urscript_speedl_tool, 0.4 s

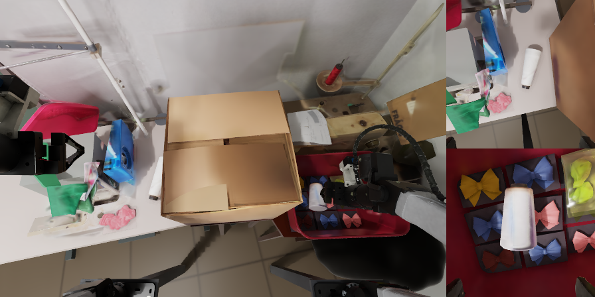R 368 650 159, 1 97 24, 99 2 -14, 88. L -319 338 168, 2 87 49, 100 -1 -2, 93. Camera 850, 0 89 45, 100 0 0

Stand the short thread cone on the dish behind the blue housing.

speedl(in_tool([-0.014, -0.003, 0.052, -0.01, -0.04, 0.02]), a=5) # right
rq_move(17) # right
speedl(in_tool([0.000, 0.000, 0.000, 0.00, 0.00, 0.00]), a=5) # left
rq_move(0) # left
